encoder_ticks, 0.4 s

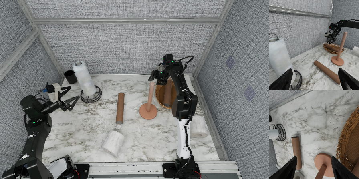R joints 4 137 144 -76 -28 17, 523 -185 166, 26 48 -84, -5 -86 -51, 69. L joints 24 61 39 21 69 0, 318 273 308, 70 -71 -1, -71 -70 2, 90. Camera -120 -50 882, 62 0 -78, -1 -100 0
2096,3611,3681,1187,1732,2237,69,2323,2747,2494,2286,2835,2053,90

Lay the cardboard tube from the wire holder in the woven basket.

2185,3567,3679,1271,1840,2323,69,2323,2747,2494,2286,2835,2053,91
